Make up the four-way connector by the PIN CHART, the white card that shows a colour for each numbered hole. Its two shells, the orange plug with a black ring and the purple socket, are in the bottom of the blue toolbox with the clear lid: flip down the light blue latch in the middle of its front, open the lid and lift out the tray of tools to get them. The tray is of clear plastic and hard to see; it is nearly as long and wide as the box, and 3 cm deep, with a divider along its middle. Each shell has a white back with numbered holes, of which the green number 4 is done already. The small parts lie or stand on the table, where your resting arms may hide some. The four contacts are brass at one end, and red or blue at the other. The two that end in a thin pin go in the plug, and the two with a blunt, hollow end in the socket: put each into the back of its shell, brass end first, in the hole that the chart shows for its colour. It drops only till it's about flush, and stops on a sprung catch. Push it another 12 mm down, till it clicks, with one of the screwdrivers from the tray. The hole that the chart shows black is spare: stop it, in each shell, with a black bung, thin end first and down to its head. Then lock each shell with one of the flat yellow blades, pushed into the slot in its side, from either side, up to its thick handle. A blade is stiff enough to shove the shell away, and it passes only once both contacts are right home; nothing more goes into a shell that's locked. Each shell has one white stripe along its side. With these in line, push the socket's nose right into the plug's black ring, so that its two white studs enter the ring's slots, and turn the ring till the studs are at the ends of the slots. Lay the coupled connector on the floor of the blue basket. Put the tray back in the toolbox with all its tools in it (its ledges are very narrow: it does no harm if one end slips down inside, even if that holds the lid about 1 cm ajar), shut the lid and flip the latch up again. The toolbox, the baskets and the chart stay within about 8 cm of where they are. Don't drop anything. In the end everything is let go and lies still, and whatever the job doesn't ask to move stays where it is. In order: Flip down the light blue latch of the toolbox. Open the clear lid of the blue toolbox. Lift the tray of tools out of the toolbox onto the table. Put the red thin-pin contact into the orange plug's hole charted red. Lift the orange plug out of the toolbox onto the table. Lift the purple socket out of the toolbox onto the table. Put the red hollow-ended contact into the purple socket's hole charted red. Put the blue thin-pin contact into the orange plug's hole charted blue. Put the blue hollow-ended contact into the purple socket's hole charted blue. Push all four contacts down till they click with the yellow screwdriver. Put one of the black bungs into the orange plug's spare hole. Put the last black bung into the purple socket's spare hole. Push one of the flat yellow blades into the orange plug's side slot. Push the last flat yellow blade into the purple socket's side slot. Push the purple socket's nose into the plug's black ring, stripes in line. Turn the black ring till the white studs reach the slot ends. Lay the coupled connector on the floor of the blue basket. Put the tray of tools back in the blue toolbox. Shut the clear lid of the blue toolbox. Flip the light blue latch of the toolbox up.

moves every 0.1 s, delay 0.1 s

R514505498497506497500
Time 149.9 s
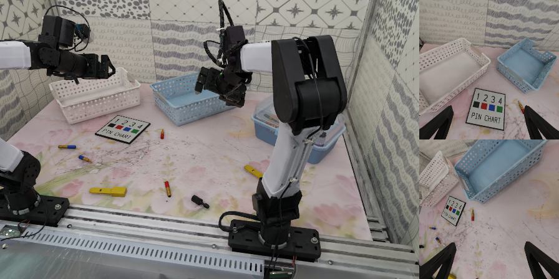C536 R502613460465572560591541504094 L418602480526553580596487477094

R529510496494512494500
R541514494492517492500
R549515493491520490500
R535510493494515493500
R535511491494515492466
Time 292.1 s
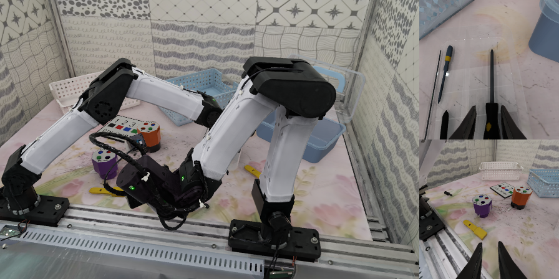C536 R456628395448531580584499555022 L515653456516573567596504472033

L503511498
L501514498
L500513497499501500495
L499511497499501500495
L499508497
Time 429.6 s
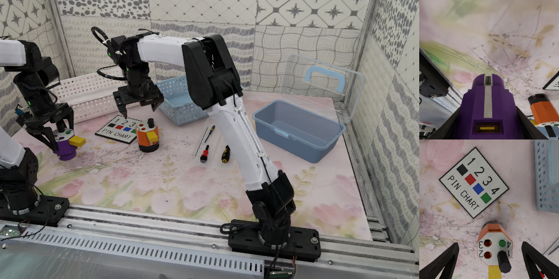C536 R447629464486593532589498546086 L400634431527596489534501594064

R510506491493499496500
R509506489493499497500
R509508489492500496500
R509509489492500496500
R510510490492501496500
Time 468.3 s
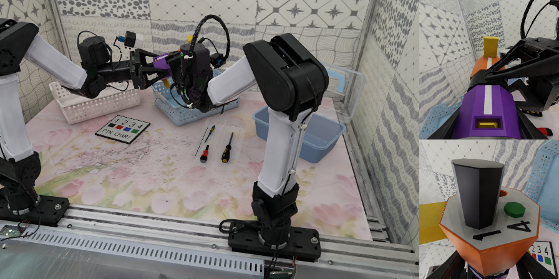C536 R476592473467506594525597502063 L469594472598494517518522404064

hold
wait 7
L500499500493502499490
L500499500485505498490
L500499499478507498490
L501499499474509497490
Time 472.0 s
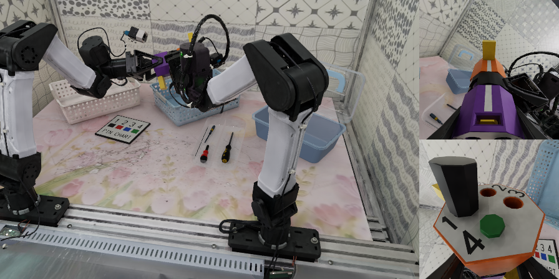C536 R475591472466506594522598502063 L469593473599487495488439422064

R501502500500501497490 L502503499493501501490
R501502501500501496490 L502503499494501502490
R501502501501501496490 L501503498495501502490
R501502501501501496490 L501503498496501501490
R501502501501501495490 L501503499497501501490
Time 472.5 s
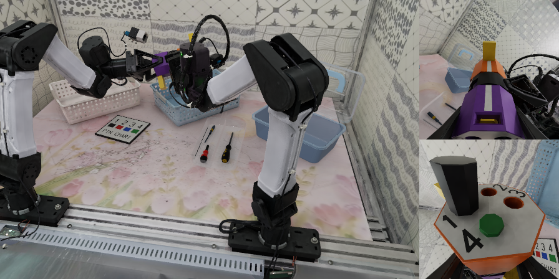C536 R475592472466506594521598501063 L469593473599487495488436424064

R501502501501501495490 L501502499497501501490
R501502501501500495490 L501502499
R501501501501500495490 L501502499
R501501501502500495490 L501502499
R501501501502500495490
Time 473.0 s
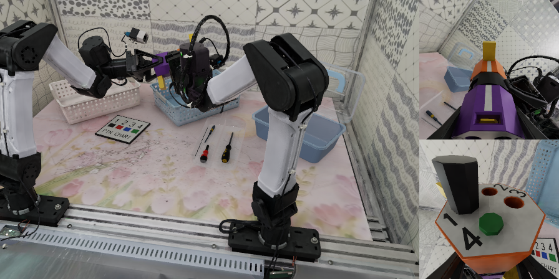C536 R475592472466507594520598501063 L469593473599488495488434426064

R501500500502500495490
R501500500502500495490
R501501500502500495490
R501501500502500495490 L501501499500500500522
R501501500501500496490 L501501499500500500522
L500501500505499500517
R498491501501500504490 L495499503513497499500
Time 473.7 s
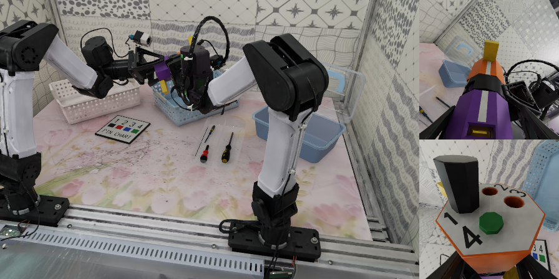C536 R476595472466509594529596501063 L470594472599489494487424436085

R499490502501501505490 L495497502516497498500
R499490502501501505490 L495497502516497498500
R499490502501501505490 L487500501516497498500
R499490502501501505490 L480503501515497498500
R499490502501501504490 L476505498513498498500
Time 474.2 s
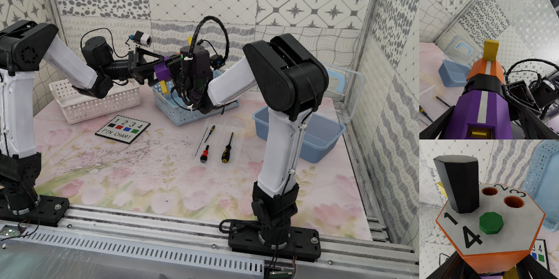C536 R476595472466509594528596501063 L470594472599488493487426434085

R500492501501501503490 L475508498510498499500
R501492501502501502490 L479509498507498500500
R502492501502501502490 L486509498506498500500
R502493501 L488509498505499500500
R502493501 L488509498505499500500
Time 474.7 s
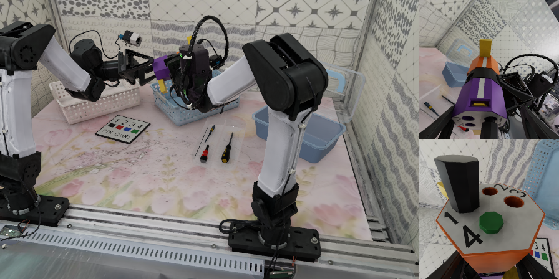C536 R475594472465509593526597500063 L463594471599487493486431429085

R503494501 L487511498504499501500
R504495501 L487513499504499501500
R504496501 L487513499503499501500
R503496501 L489513499503498501500
R503497501 L492513500503498501500
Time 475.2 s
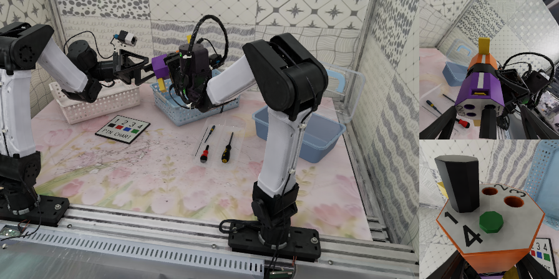C536 R476593473467508594525597500063 L459594470599487491485432428085

R498497498 L495513502502497501500
R493497496501497501490 L496512504501497501500
R492497496501496501490 L496512505501497500500
R493497497501496501490 L496512506501496500500
R494497497501497501490 L497511506501497500500
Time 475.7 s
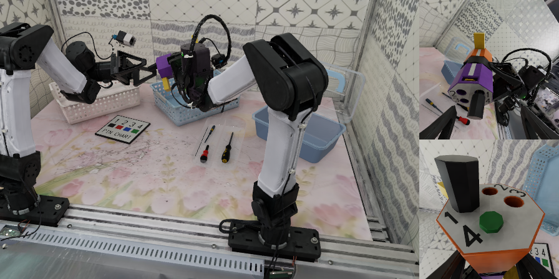C536 R478593473470508595526597500063 L458594469599487491485433427085

R495497497 L498511506500497501500
R496497497 L500509505
R497497498 L501508505
R498498498 L501507504497499500500
L501505504497499500500
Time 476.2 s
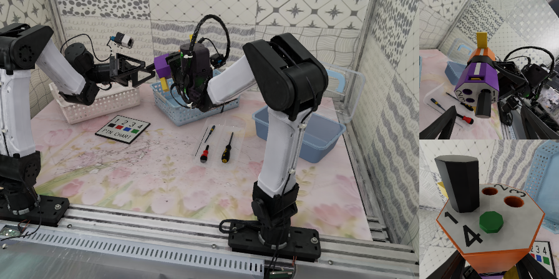C536 R476593473467508594525597501063 L458596470599488493486435426085

L501502502
L500498500
L500497499
L500497499
L500498499
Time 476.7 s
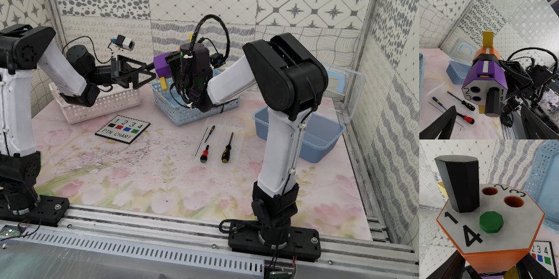C536 R476592473467507594525597502063 L458598471599488494487433427085

L500498499
L500498499
L500498499
L500498499
L500498499
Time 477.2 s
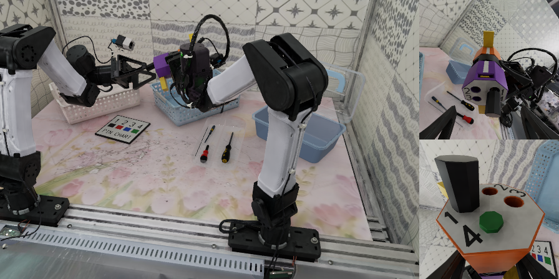C536 R476593473467507594525597502063 L458598471599488494487433427085

L500498499
L500498499
L500498499
L500498499
R508498511496501500490 L500498499
R515496523493502499490 L500498499
R514498536488503499490
R512499547485503500490
R504507551483502500490
R496527548478499499490
R493543545475497497490
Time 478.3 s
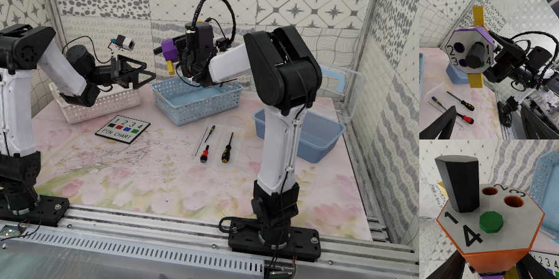C536 R480586487471513595523597493063 L458598471599488494487433427085

R494549542473496497490
R497542531478497498490
R499538529480497499490
R500535531480497500490
R500534539480496501490
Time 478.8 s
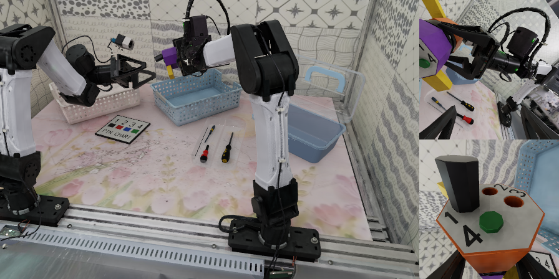C536 R478597501468535588525593472063 L458597471599488494487433427085

R502531530483497501490
R504538526482497500490
R504543524479496500490
R502545530478495501490
R504540522481496501490
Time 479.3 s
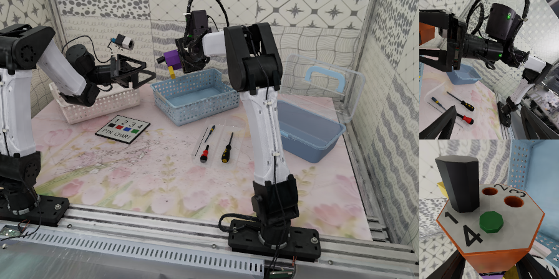C536 R477606516463548579525587459063 L458597471599488494487433427085

R508546516480496501490
R508551512478495501490
R507550514478494502490
R507555509477494502490
R509558500476494502490
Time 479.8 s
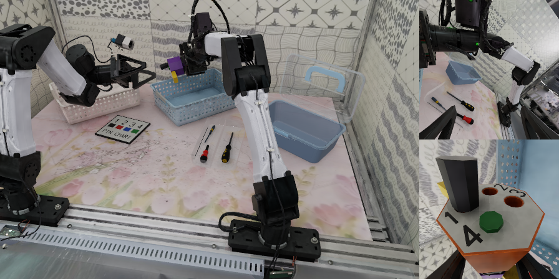C536 R478616525459558570526581448063 L458597471599488494487433427085

R507553492478494501490
R504547487480494501490
R502539487483495500490
R501533489486496500490
R501531492489497500490
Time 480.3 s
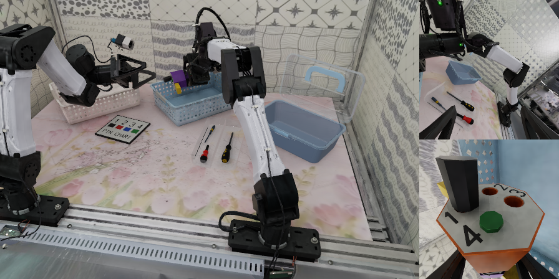C536 R479629526455568558527572437063 L458597471599488494487433427085

R501534492490497500490
R501537493491498500490
R500539495492498500490
R499542497492498500490
R499544497492498500490
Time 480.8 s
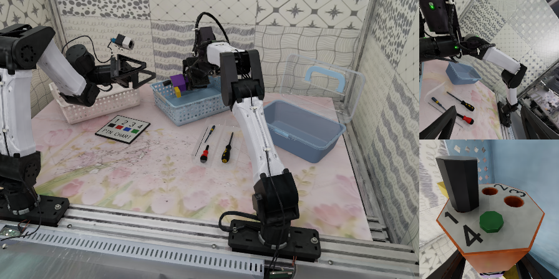C536 R479633526455568557527572436063 L458597471599488494487433427085

R500543496491498500490
R500537496492499500490
R500530496493499500490
R499525497495499501490
R499522497495499501490
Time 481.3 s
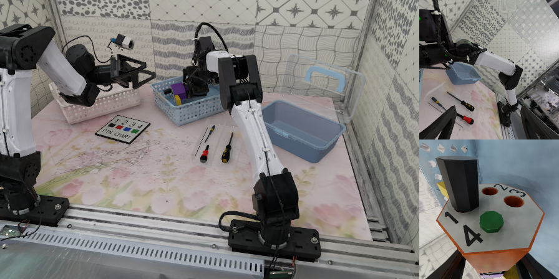C536 R478641527455570555528570434063 L458597471599488494487433427085

R499524497494499501490
R499529495493499500490
R498532495492499500490
R499528494492499500490
R499521494493499500490
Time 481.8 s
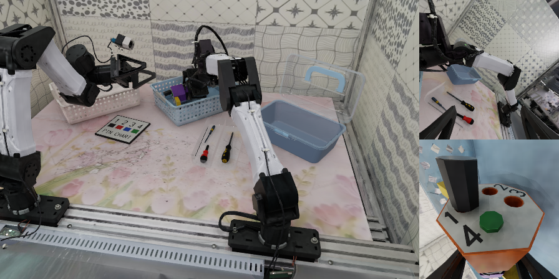C536 R478645528455570556528570434063 L458597471599488494487433427085

R499515494494499501490
R499512494495499501490
R499512494495499501490
R499513494494499501490
R499513493494499501490
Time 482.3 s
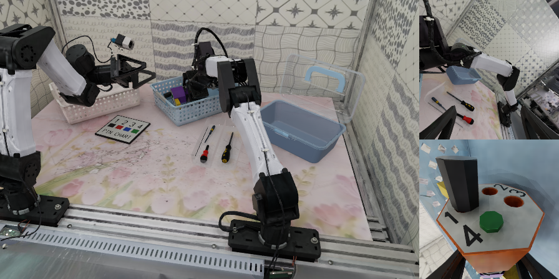C536 R478646528455570556528570434063 L458597471599488494487433427085

R500512493494499500490
R501511493495499500490
R501510494495499499490
R501509495496500499490
R502509496497500499490
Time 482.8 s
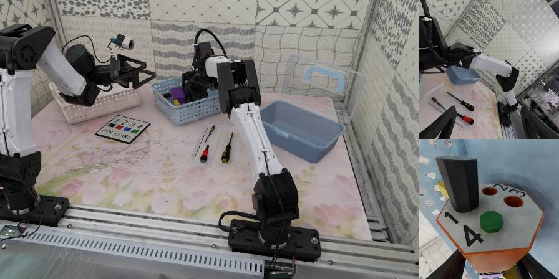C536 R477647528453571553528569433063 L458597471599488494487433427085

R502509496
R502508496
R502508496
R502508496
R502508497
R502506497
R502506497
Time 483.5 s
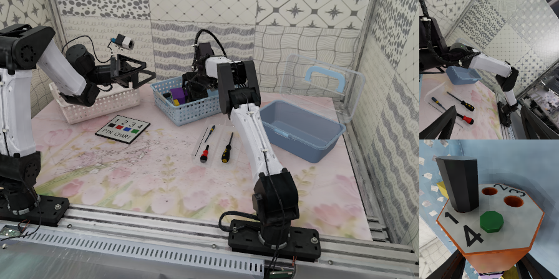C536 R477647527453571553528568432063 L458597471599488494487433427085

R502506497
R501505497
R502505497
R501505497
R501505497
R501504497
R501504497498500498516
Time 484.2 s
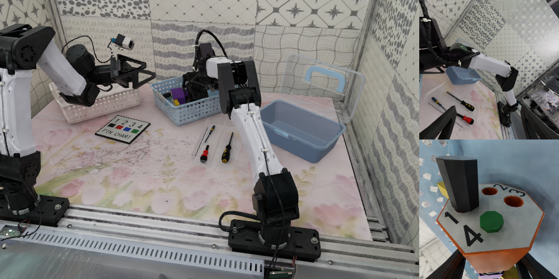C536 R477647527452570552527569433063 L458597471599488494487433427085

R501504497498500498516
R500503498499500499512
hold
hold
R501499502
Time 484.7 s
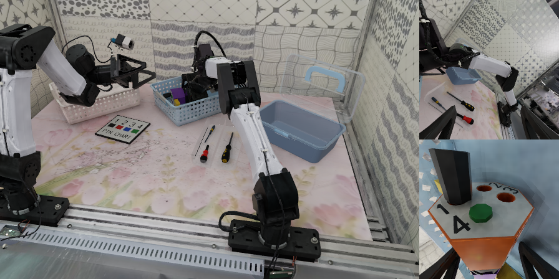C536 R477649526454572551529567432078 L458597471599488494487433427085

R503494499
R506489496
R508479493
R509472491
R510462492
R510454492
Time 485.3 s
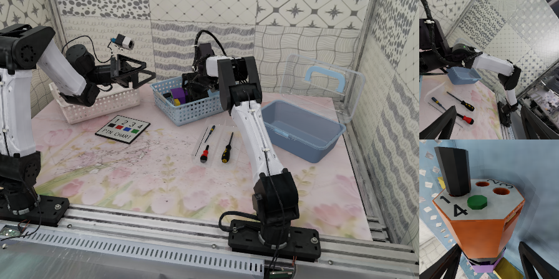C536 R478647524454573551529566431078 L458597471599488494487433427085

R511448493
R512446493
R514453488501498497460
R515461483500495494460
R517469473500491489464
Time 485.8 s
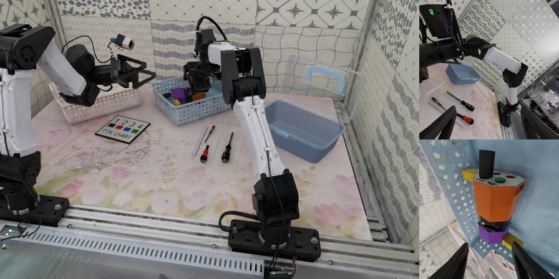C536 R480634519455575548532564430039 L458597471599488494487433427085

R519474465500488485484
R521480458499486482491
R522486456499485480500
R523495456498484480500
R522501455497483480500
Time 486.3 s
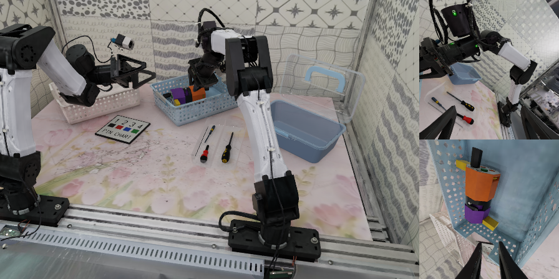C536 R486630506462584540553555435023 L458597471599488494487433427085

R515500468498487485500
R514502469498487486500
R515503468498486486500
R514502471498488488500
R516501470498488487500
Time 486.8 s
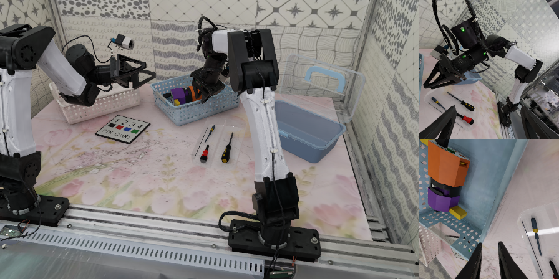C536 R493635491474593527574537444023 L458597471599488494487433427085

R517502469498486487500
R515502471498488489500
R516503470498487488500
R518504468497486487500
R516502472498488489500
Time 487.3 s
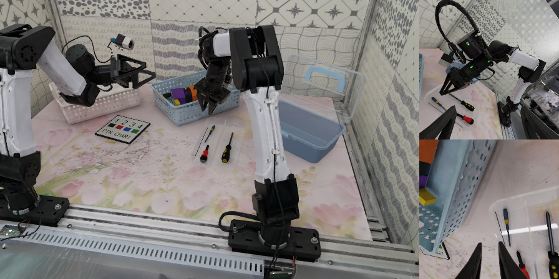C536 R499639479485597519587523455023 L458597471599488494487433427085

R516502472497488489500
R517502474497488489500
R517503473497488489500
R512500481498491492500
R511498484498493493500
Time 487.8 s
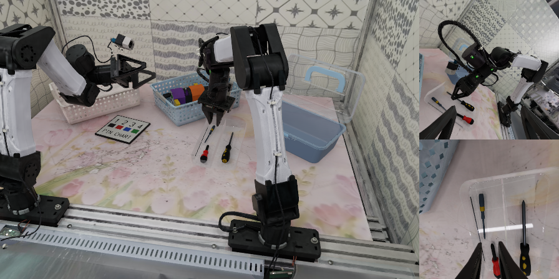C536 R504643470494599513594510467023 L458597471599488494487433427085

R509497486499494494500
R510498484498494494500
R509497485499495495500
R507496489499495496500
R507496490499496496500
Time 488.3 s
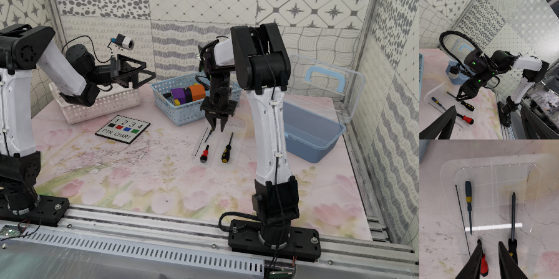C536 R508645464500600510597503475023 L458597471599488494487433427085

R506496491499496497500
R506497489499497496500
R505496490499497497500
R504494494
R503493496
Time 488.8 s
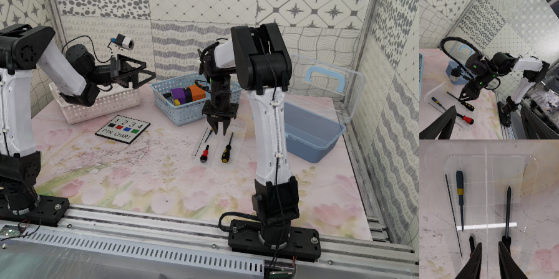C536 R509646462503600508598499479023 L458597471599488494487433427085

R503493497
R502493497
R502493497
R502494497
R502494497
R502497498
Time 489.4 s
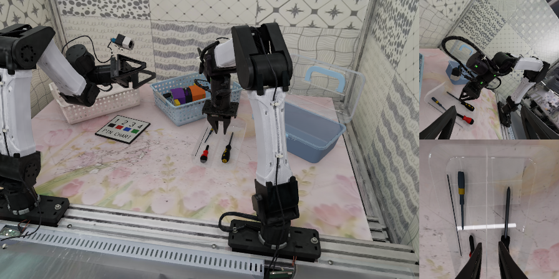C536 R509645462503599510598499480023 L458597471599488494487433427085

R501499498
hold
hold
hold
hold
